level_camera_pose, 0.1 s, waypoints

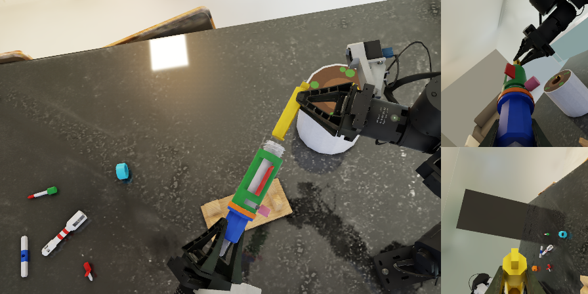R 85 512 285, -94 3 35, 11 97 22, 21. L -32 557 100, 50 -24 83, 69 69 -21, 30. Camera 844, -8 92 38, 100 8 0
R521628321406503535511597522021 L492639275550476583569569479030

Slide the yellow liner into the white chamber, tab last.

R522626321406501535509597522000 L492639275550475583570569479000
